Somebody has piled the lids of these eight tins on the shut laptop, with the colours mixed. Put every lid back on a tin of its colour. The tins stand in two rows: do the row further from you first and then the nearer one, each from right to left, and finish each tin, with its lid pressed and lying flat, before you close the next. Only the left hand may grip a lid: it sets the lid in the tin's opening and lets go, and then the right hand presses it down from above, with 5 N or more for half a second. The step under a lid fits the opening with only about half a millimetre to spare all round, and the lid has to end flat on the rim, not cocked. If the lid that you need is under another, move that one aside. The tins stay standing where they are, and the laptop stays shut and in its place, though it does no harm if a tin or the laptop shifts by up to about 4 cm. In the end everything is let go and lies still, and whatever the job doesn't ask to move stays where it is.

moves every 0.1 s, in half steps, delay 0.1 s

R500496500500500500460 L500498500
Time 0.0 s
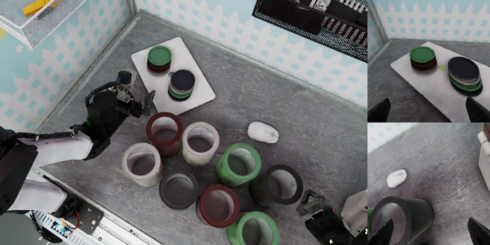C569 R585650257526572564568533435098 L467665349540532586591498459100

R500492500500500500460 L500496500
R500476500500500500460 L500486500
R501460502500500500460 L501474502
R505438501496498498460 L510460506497502502500
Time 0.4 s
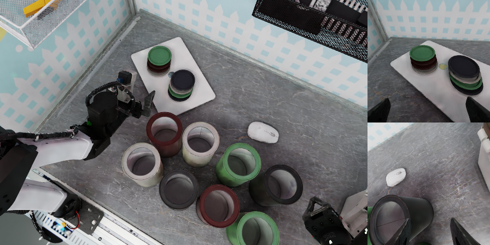C569 R584650256526573563568533434044 L467666349539534585591498459100

R509428499494498494466 L521446513495504503500
R516440488480494493482 L543448522486508508500
R521460476465490492500 L555466524476512514500
R530478464451486491500 L570492524462516522500
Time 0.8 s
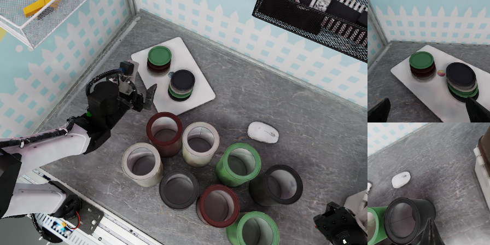C569 R586640257526574562570530435000 L470658352540536584591498458100

R534490455442482492500 L577514525451518531500
R530498448440478496500 L583540524443520538500
R527498447442476499500 L582550517440522540500
R518500451450476501500 L575562510439522542500
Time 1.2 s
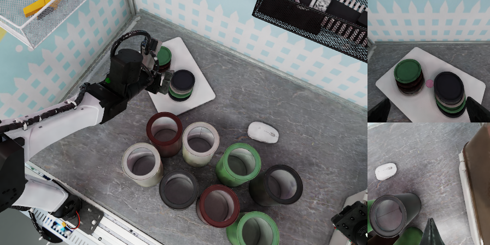C569 R592637254524587544574512434000 L485653361542554573587499451100

R512500456460478502500 L569566507442522543500
R503500466471484503500 L557576499447522540500
R501498474480488502500 L547584494452520537500
R499496482488492500500 L528584484460516530500
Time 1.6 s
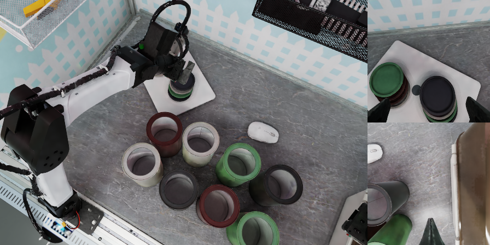C569 R594638250520593530580502440000 L499659367537575555582501443100

R500494488493496500500 L515576482470512524500
R503492494 L504556479479508516500
R504492495 L501538486487506510500
R505492497 L502518492493504504500
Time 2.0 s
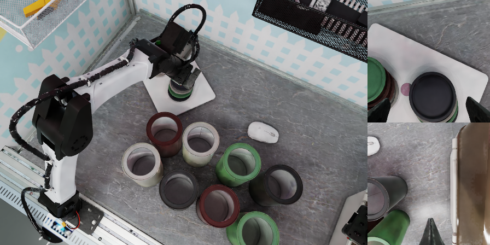C569 R594638248519595527581501441000 L501670366531586542579502439100

R502498496 L505510497
L505508497
L505508497
L505506497
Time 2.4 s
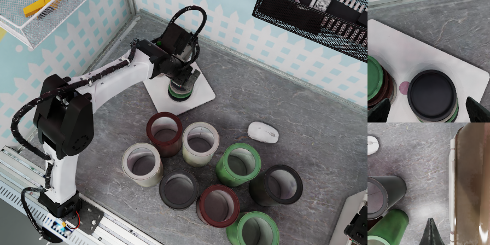C569 R594637248519595526581500442000 L501671365530586541579501439100

L505508497
L503508498
L503506498
hold
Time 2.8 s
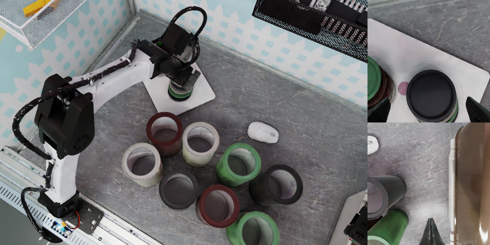C569 R594637248519595526581500442000 L501672365530587539578501438100

hold
L501496502
hold
hold
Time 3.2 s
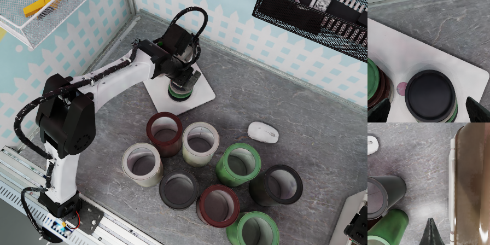C569 R594637248519595526581500442000 L502672365530587539578501437100

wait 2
L500502500
hold
L502508499
L502514496
L502524496
L502532496
L502538496
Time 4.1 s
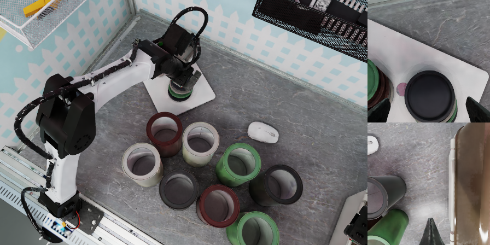C569 R594637248519595526581500442000 L502672365531587539578501437100

L501540497
L501532497
L499526498
L500520500
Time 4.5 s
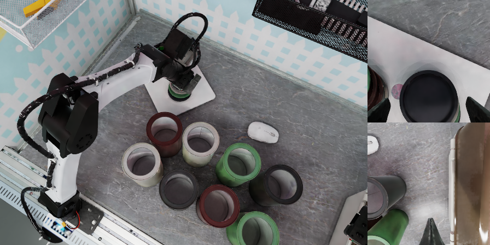C569 R594637248519595526581500442000 L502676364530587539578501437100

L500516500
L499516498
L498516497
L498516497
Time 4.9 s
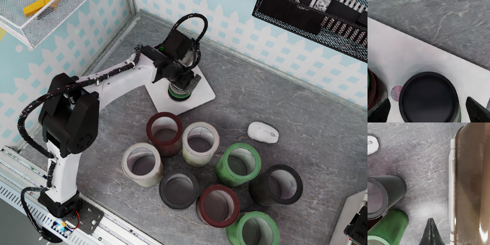C569 R594637248519595526581500442000 L502677365531587539578501437100

L498510497
L500504500
hold
hold
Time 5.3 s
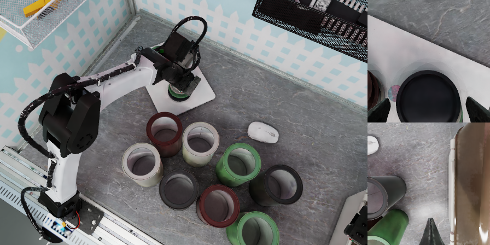C569 R594637248519595526581500442000 L502679364531587539578501437100

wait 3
L499502498
hold
L500504500
hold
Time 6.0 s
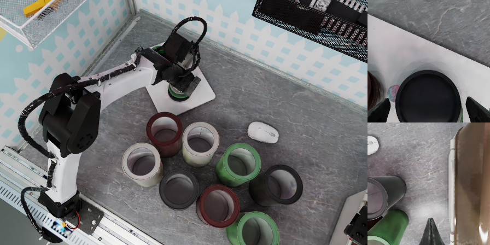C569 R594637248519595526581500442000 L502679364530587539578501437100

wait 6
L502500499500500500495
L500500500500500500495
L500500500500500500494
L500500500500500500494
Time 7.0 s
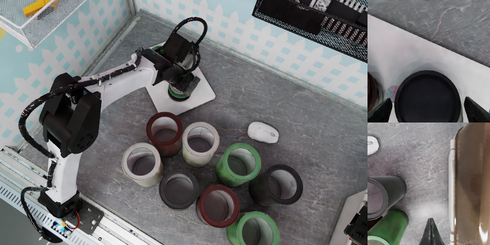C569 R594637248519595526581500442000 L502679364531587539578501437095

L500498500500500500494
L500496500500500500494
L500478500500500500494
L500460500500500500494
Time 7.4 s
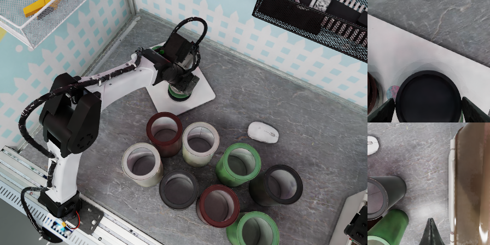C569 R594637248519595526581500442000 L502679364531587539578501437088

L507420492500504500495
L513384483502506499495
L527354459503510498507
L534338434503516498500
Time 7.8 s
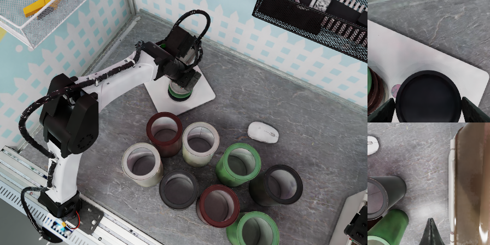C569 R594637248519595526581500442000 L504672364531587538577501436087

L543340403503522498500
L551344385505526497500
L557374370505528497500
L560404364505530497500
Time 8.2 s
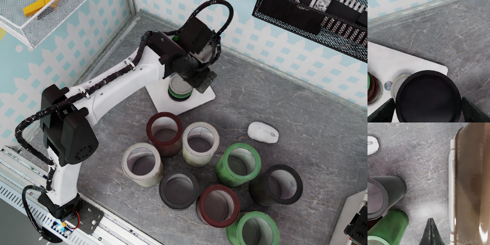C569 R594637248519595526581500442000 L515654351537586535568501427087

L560436364503530498500
L560450368504530495500
L560456373506528494500
L561456374507528492500
